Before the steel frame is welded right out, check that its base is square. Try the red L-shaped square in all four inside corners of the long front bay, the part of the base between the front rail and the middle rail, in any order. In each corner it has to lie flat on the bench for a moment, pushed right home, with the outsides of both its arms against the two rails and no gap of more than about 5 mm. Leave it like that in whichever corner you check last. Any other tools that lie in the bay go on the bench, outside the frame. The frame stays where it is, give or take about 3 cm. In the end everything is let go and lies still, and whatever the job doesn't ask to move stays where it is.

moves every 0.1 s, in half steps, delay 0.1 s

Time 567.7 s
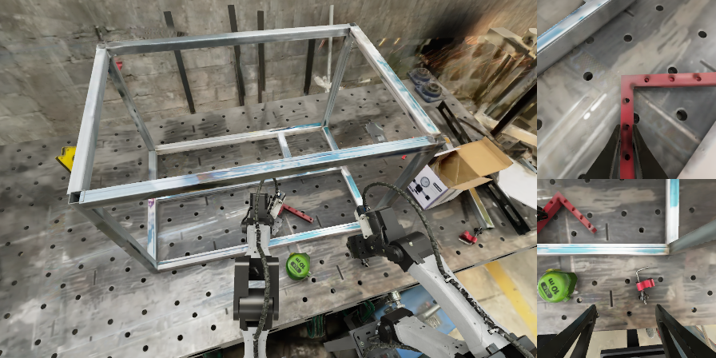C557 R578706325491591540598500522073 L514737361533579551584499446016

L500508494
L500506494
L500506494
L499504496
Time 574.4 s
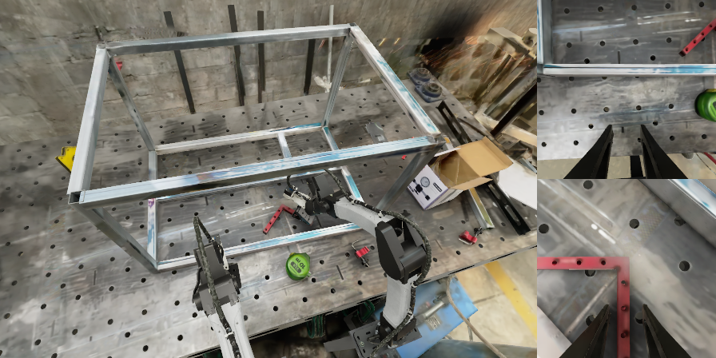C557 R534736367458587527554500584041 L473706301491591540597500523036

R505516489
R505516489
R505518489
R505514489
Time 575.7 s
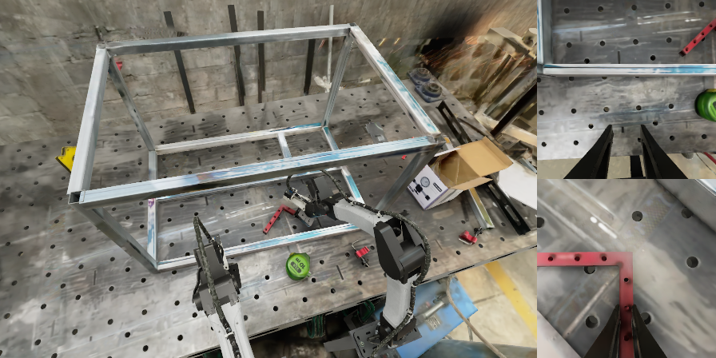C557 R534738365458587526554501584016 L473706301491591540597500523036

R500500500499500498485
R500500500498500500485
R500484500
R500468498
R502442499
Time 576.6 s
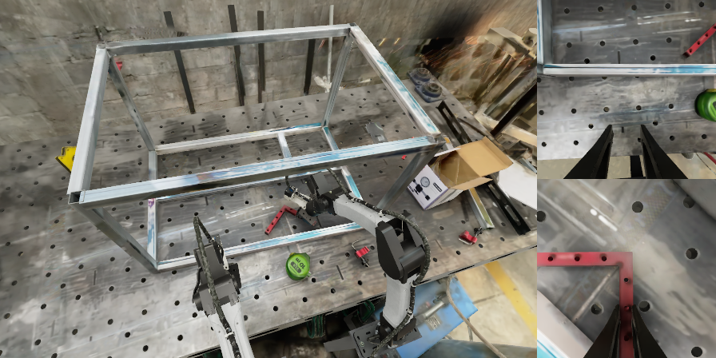C557 R537735364464591520556503583016 L473706301491591540597500523036

R582410574515550512490
R607420593518562511490
R611426600520566511490
R607428599522568510490
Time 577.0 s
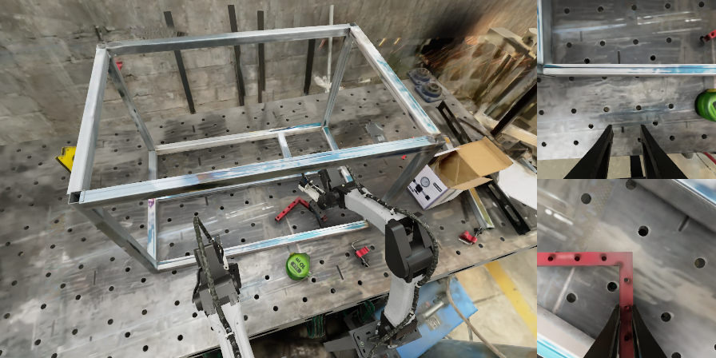C557 R551732371472592527574503567016 L473706301491591540597500523036

R603430600524566510490
R591434597524562510490
R584440593523556508490
R564450580521544507490
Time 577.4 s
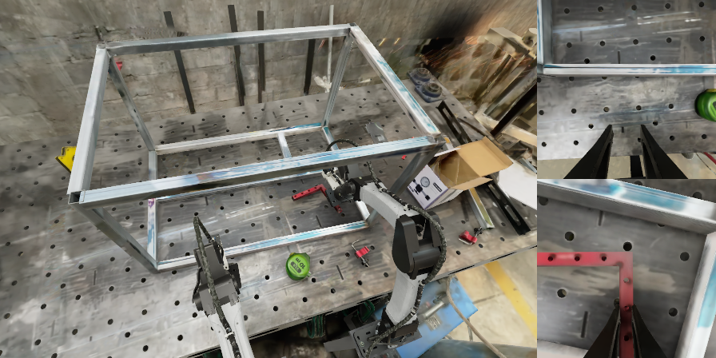C557 R569729381484592537592500540016 L473706301491591540597500523036

R546458563517534506490
R524460545517520506490
R509456537517512506490
R498454532517506506490
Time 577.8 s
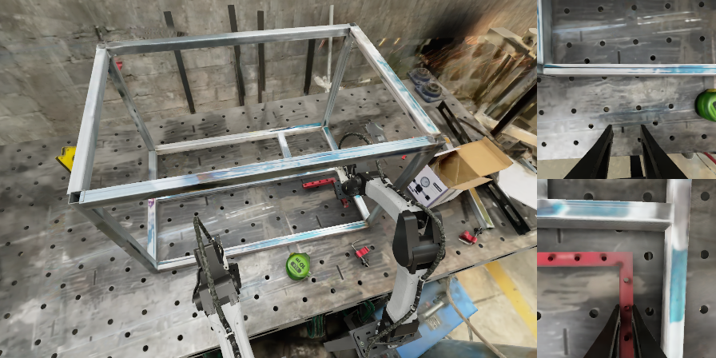C557 R577729387491591540597499524016 L473706301491591540597500523036

R496454532519504507490
R496454534519502507490
R496454534519502507490
R496454532519500507490
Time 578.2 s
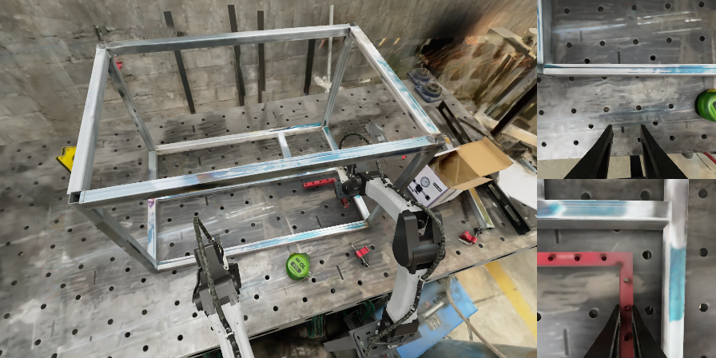C557 R577729387492591540597499522016 L473706301491591540597500523036

R495458530517500506490
R495468519513500505490
R496474509509500504490
R497480503505500503490
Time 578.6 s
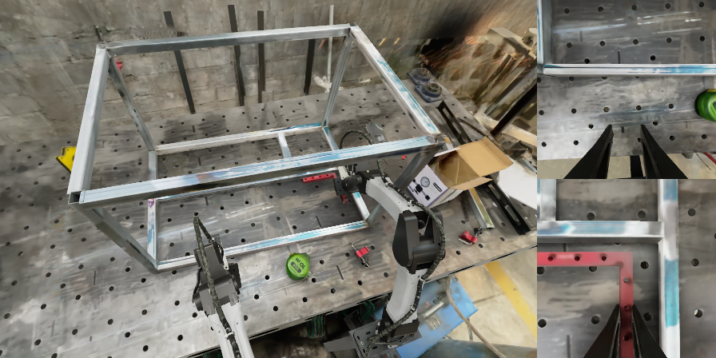C557 R577726390491589545598499522016 L473706301491591540597500523036

R498482500
R499486498
R500492498
hold
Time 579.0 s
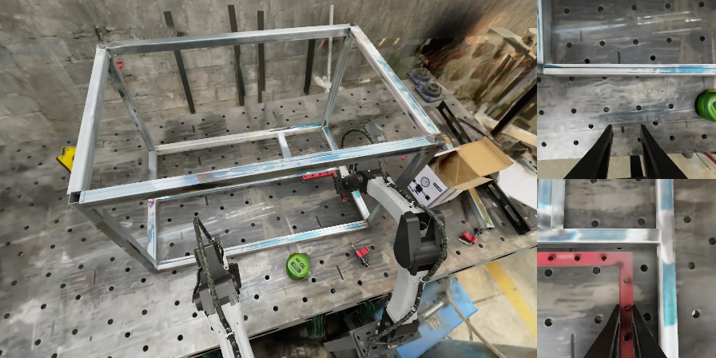C557 R576724391489588547598500522016 L473706301491591540597500523036

R502506499
R502506499
R500506498
R500506498
R500506498
R500506498
R500506498
R500504498
R500506498
R500504498
R503528503
R504546509
R505558512
R505570514498502500490
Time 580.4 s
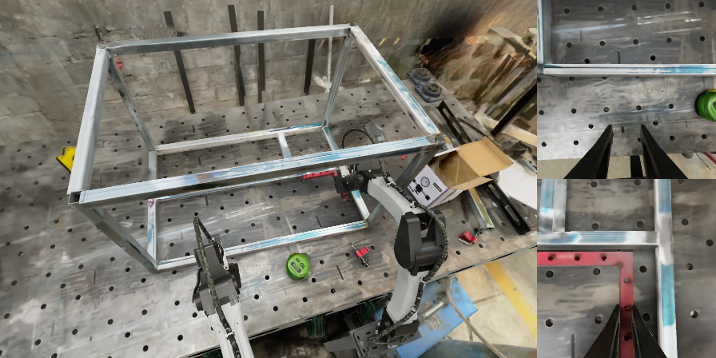C557 R577724392489587549598500522016 L473706301491591540597500523036

R504574507
R503568505
R501558504
R500552506
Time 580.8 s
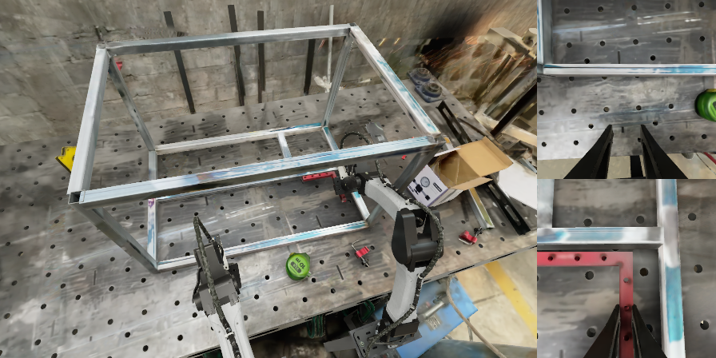C557 R577729393489587548598500521016 L473706301491591540597500523036

R501552504
R501554502
R502556500
R502552499494500499490
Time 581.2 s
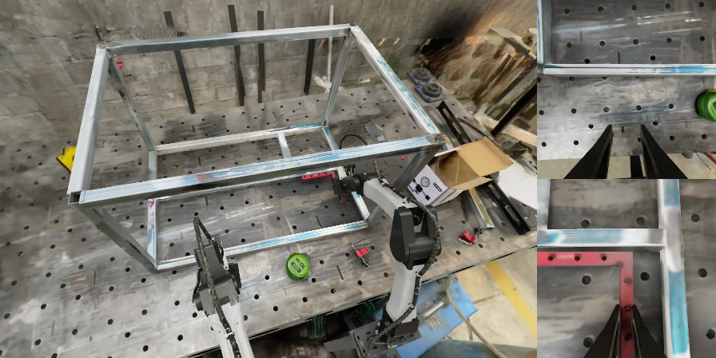C557 R577732395489587549598500521016 L473706301491591540597500523036

R503546497
R503540495
R503536497
R501536496
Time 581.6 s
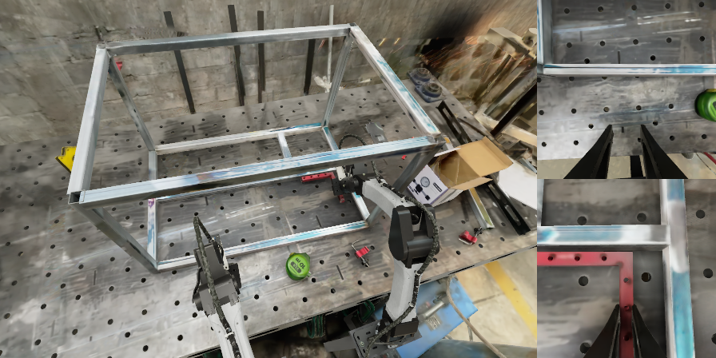C557 R577733395489587549598500521016 L473706301491591540597500523036

R501534494
R502524492
R501510496
hold
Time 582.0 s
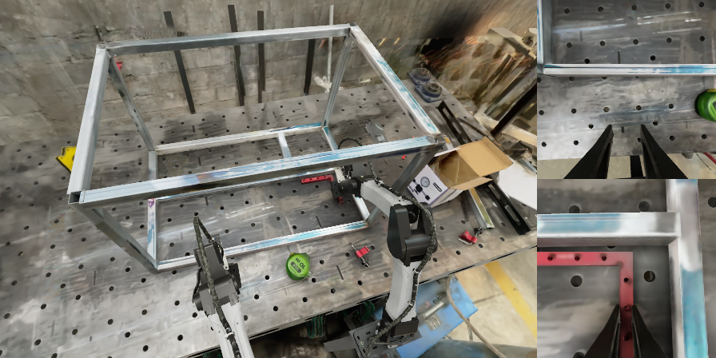C557 R577737395489588547598501521016 L473706301491591540597500523036

hold
R500502498500500500514
R500502498500500500513
R500502498498500500511
R503506488
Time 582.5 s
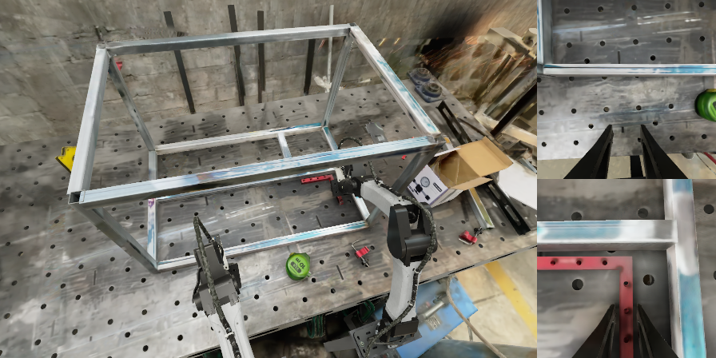C557 R576737396489586549598500521028 L473706301491591540597500523036

R503508486492500498500
R503508486492500498500
R503492488494500499500
R502474490
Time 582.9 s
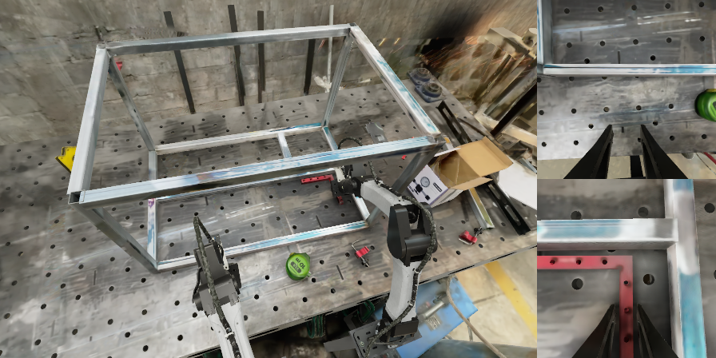C557 R577737395489587548598500521028 L473706301491591540597500523036

R500448498499500496500
R499422506504500493500
R493422519513500474495
R492434525517500457495
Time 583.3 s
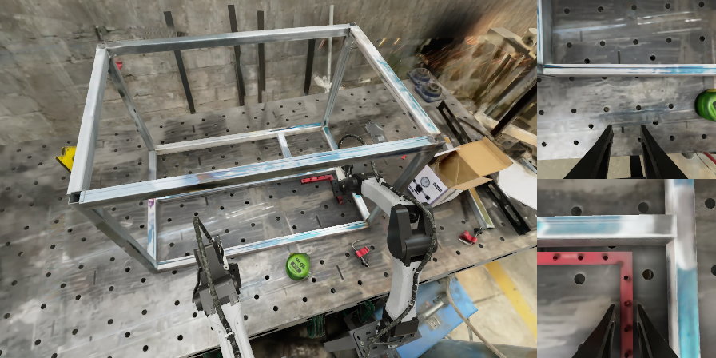C557 R577734395491589545598500520027 L473706301491591540597500523036

R484458529521498435492
R483476535522498421495
R495494536521500419493
R510510535518504422495
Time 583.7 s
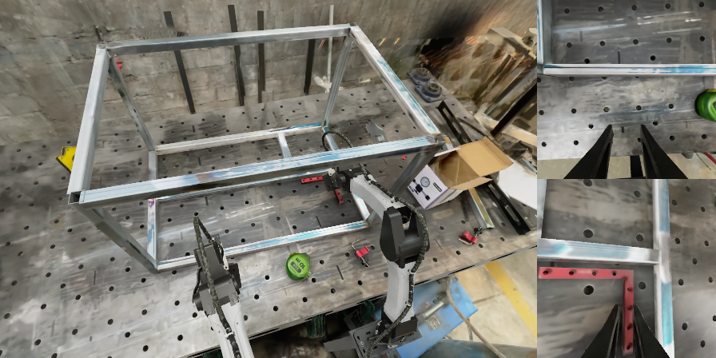C557 R571727399512583555593472523018 L473706301491591540597500523036

R519508530516506436500
R519492530517506449500
R516480525517506467500
R509476521514504479500
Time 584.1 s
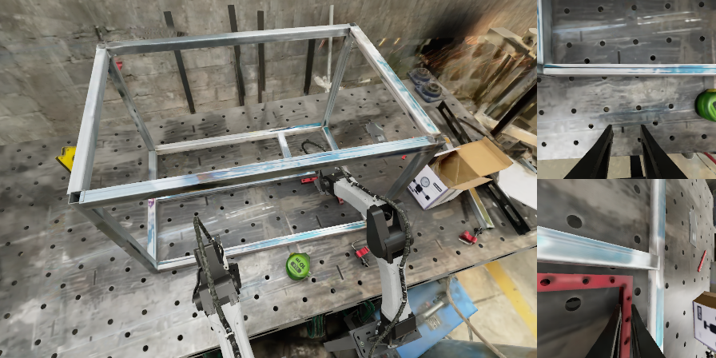C557 R573731402536573558580444522014 L473706301491591540597500523036

R502480515511504488500
R499486512508502492500
R497490512508502494500
R497490512508502494500
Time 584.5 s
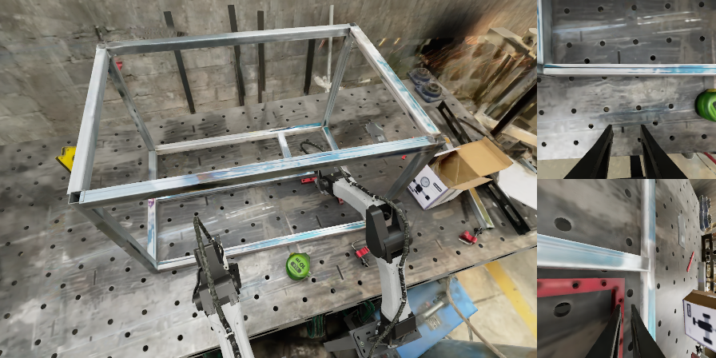C557 R574730403538571559578441520014 L473706301491591540597500523036

R496494509505500495500
R497498505
hold
hold
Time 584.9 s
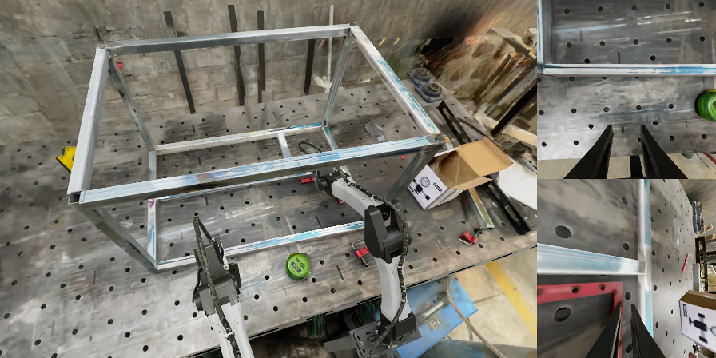C557 R573729404540568561577439518014 L473706301491591540597500523036

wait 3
R498510500
R494518499
R494528499
R493534496
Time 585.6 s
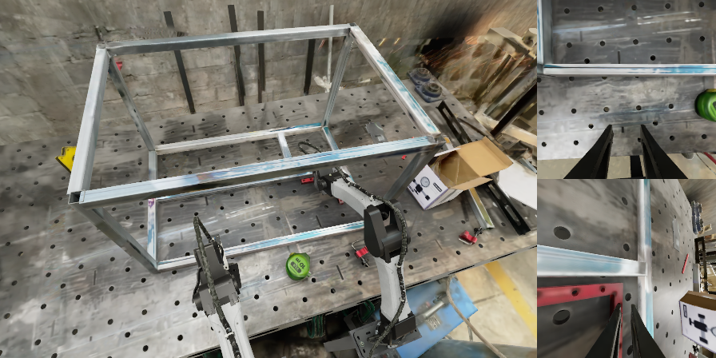C557 R573730405540568562577438518014 L473706301491591540597500523036

R495536495
R500538492
R502542490
R503546488
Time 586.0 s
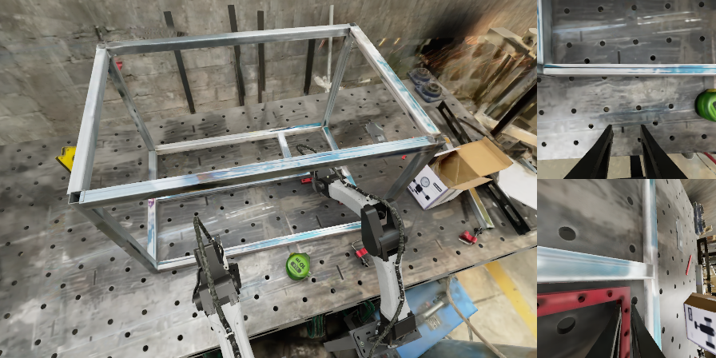C557 R572733405540567562577439518014 L473706301491591540597500523036

R502538490
R503526488
R514518495
R524516502496502499500
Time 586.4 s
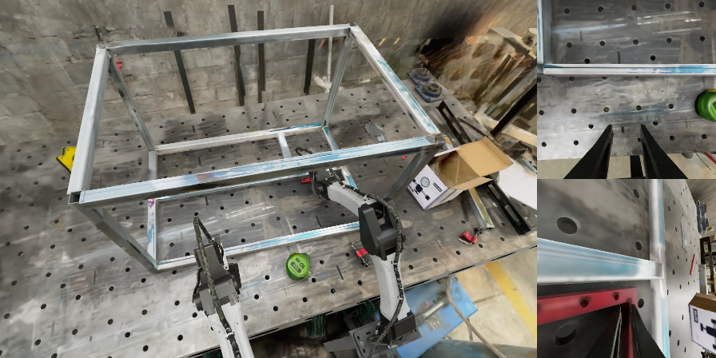C557 R572736405540567562577438518014 L473706301491591540597500523036

R533518506494502499500
R537520507492502498500
R543518511490502499500
R544520513490502499500
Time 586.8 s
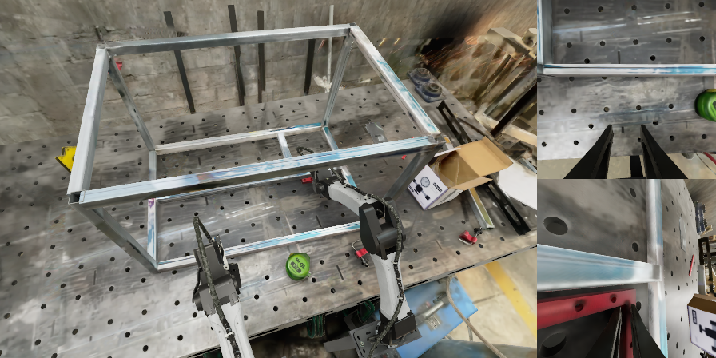C557 R574736407541567562576438517014 L473706301491591540597500523036

R544520513489500501500
R545520509489500501500
R545518509491498504500
R544516513495496505500
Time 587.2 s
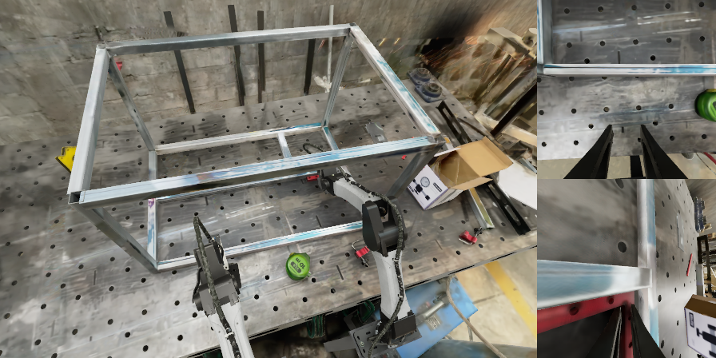C557 R580736410542567561576437517014 L473706301491591540597500523036

R538512514497498505500
R528508513500498506500
R529508507500502502500
R537510501498506500500
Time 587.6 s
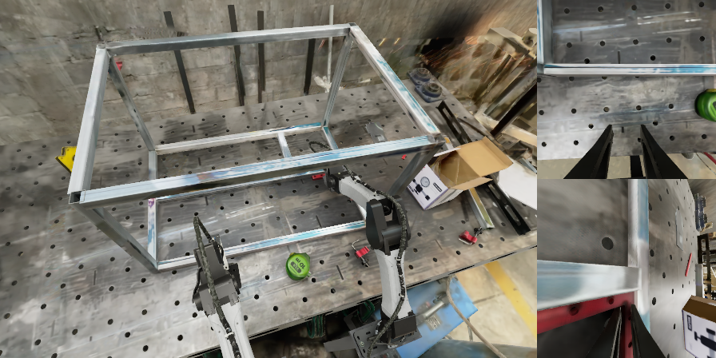C557 R585736411542568560576437518014 L473706301491591540597500523036

R550510498499510498500
R561510497497512495500
R563510495498514493500
R554510497499512496500
R548510500499510498500
R541510502500508498500
R536510503500506500500
R530510505
R525510506501504502500
R523508506
R525510506
R525510506
R525510506
R525510506
R525510506
R523510506
R522508503
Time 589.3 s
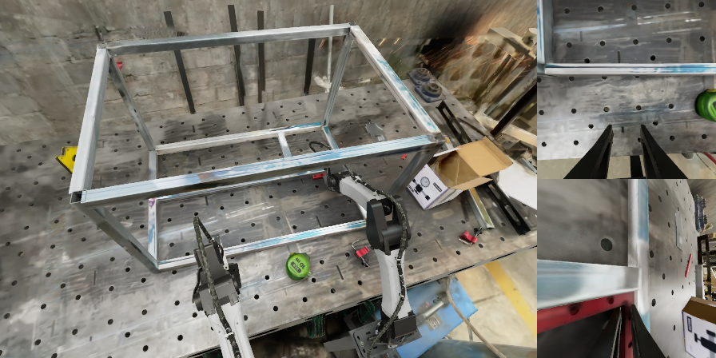C557 R585736412542568561576437517014 L473706301491591540597500523036

R518510501
R519510499
R517510496
R516510496
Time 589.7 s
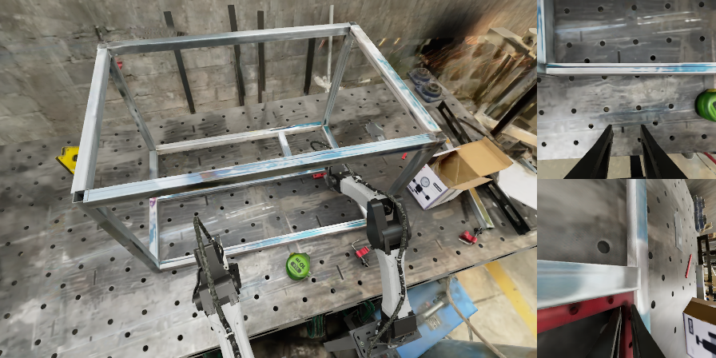C557 R586736413541567561576438517014 L473706301491591540597500523036

R514510493
R514510493
R512510493
R512510493
R508526484490500499500
R504542476481496501500
R494552467477494500500
R486562459473492501500
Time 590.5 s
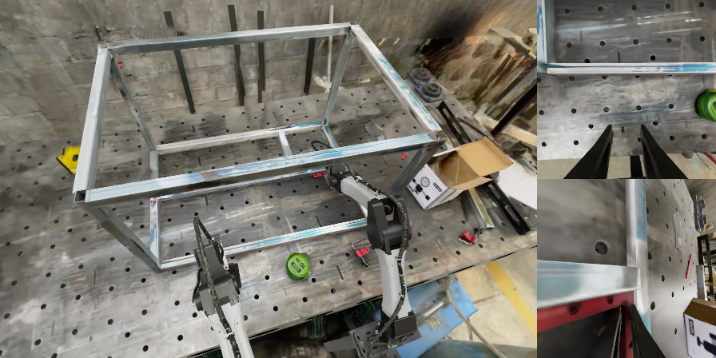C557 R586736413541567562577438516014 L473706301491591540597500523036

R471564449473490501500
R456566439470490503500
R445566431470488503500
R439568425470488503500
R435568422468488504500
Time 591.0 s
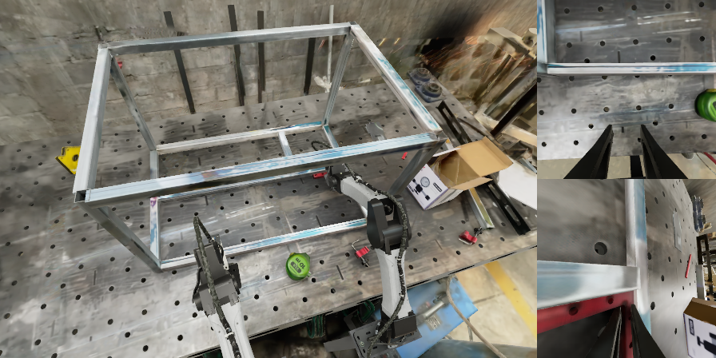C557 R586736413542566563577437514014 L473706301491591540597500523036

R437566424466486506500
R433566423466484506500
R431568421464484505500
R430568418464482505500
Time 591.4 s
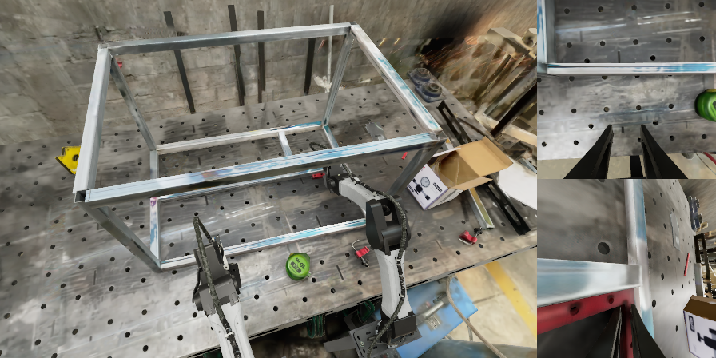C557 R585736413543565563577437513014 L473706301491591540597500523036

R427568420463482507500
R430568418463482507500
R429568420461482507500
R435568422461482507500
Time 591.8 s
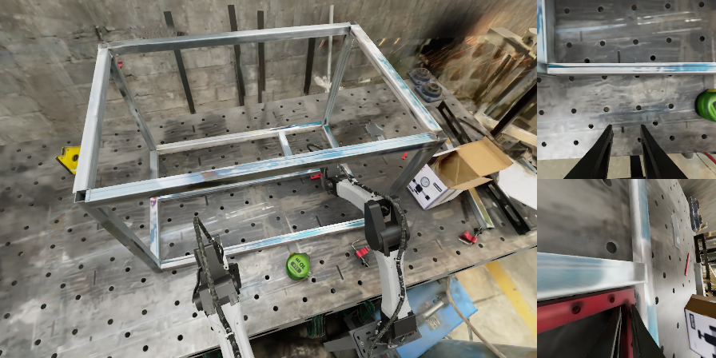C557 R582736411543565563577437513014 L473706301491591540597500523036

R439568423461482507500
R442568426461482507500
R442568426461482507500
R442568426461482507500
R444568426461482507500
R444568426461482507500
R444568426461482507500
R450556438468486504500
R455542448476488504500
R463522466485494502500
R473500483496498501500
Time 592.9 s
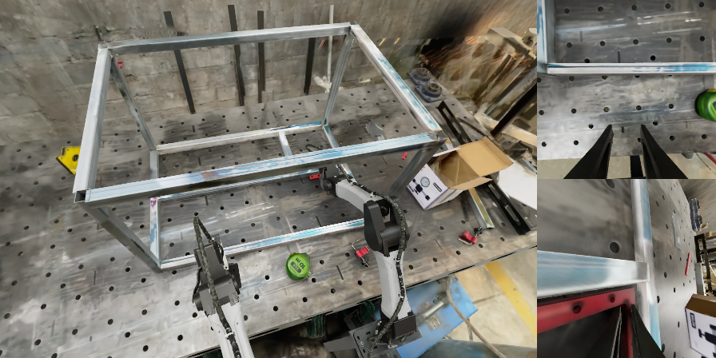C557 R581736411542565563577437513014 L473706301491591540597500523036

R470480480
R466460481496498501500
R469446474493496513504
R473434468492496525500
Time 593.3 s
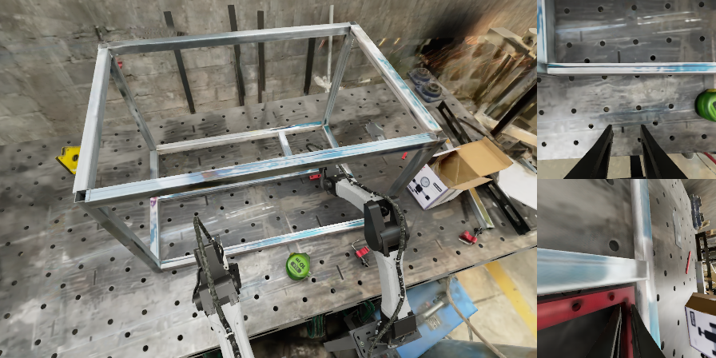C557 R582736410543566561577438513015 L473706301491591540597500523036

R484432457486494548515
R494422451485492566512
R501424449485494575515
R494442443481492574509
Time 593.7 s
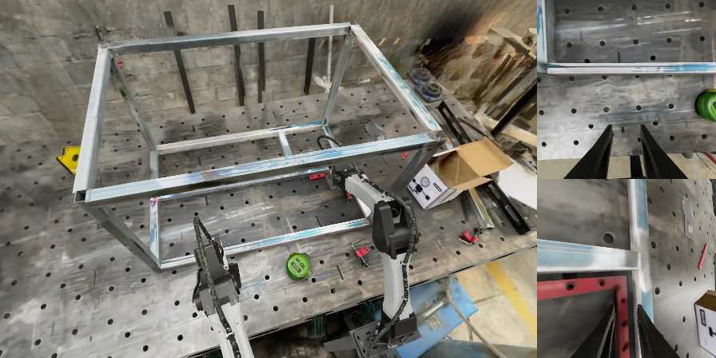C557 R586731407530577556588454515031 L473706301491591540597500523036

R468466447480488561508
R452482447481484549500
R438482453487484536500
R439474462492484523500
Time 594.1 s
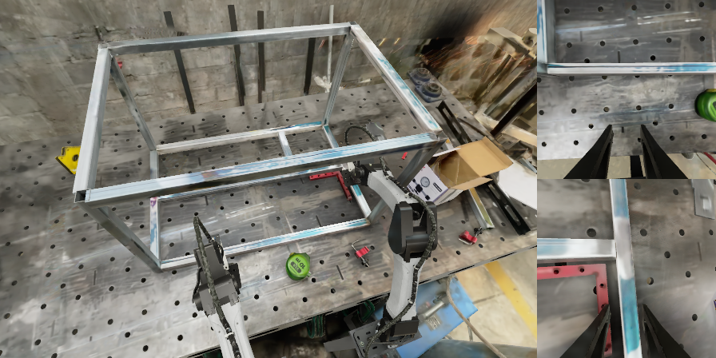C557 R591730403509586550597481515041 L473706301491591540597500523036

R447462472498488516500
R452458478501490511500
R456456479502490509500
R458456479502492509500
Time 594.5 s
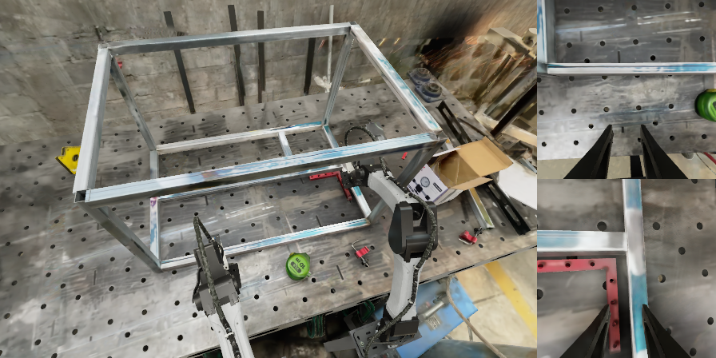C557 R590730401505587548597485517041 L473706301491591540597500523036

R465458483502492507500
R472472489501494504500
R485492492
R497508495
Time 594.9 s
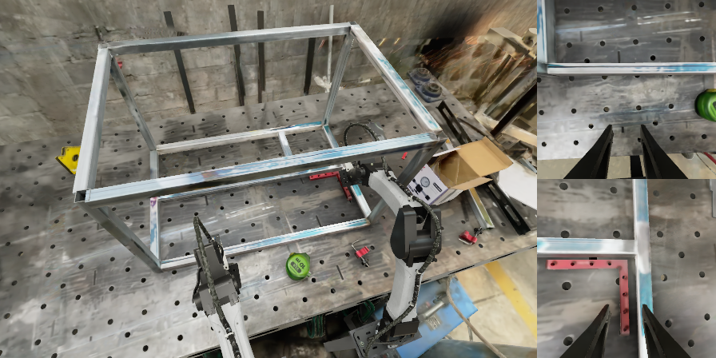C557 R585724400500586550597488520041 L473706301491591540597500523036

R505510497
R504508501
R503508503
R503506503
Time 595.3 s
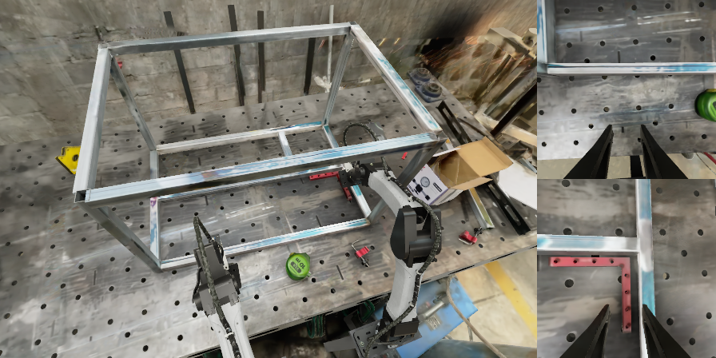C557 R584724399500587549597488521041 L473706301491591540597500523036

R503506503
R503506503
R503506503
R503506503
R501506502
R500506502
R500506502
R501504502
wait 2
R499496504
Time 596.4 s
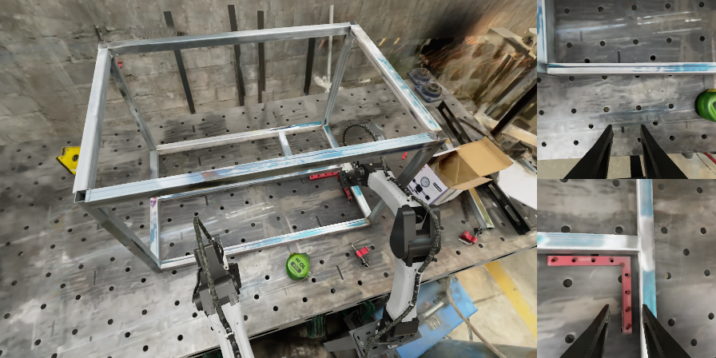C557 R584725399500588548597488521041 L473706301491591540597500523036

R499496504
R502510507502498499493
R506524510503498495493
R506536508503498495492
R505544503501496494500
R506546500500498494500
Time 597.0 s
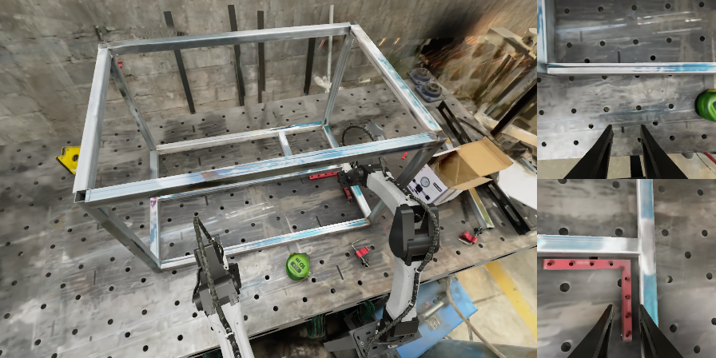C557 R584727400500587550597488521032 L473706301491591540597500523036

R506538500
R506530500
R506526500
R504526499
